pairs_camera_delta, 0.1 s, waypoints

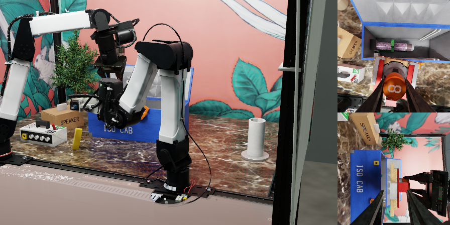R -211 -48 1378, -18 -28 94, 0 -96 -29, 45. L -190 -108 1436, 10 76 64, 97 7 -23, 42. Camera 518, 0 -96 -27

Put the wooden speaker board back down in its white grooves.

R: position x=-5 y=+1 z=+6 rotation rx=+0.4 ry=-0.2 rz=-1.1 grip=-1 | L: position x=+0 y=+0 z=+0 rotation rx=-0.3 ry=-0.2 rz=+0.1 grip=-42
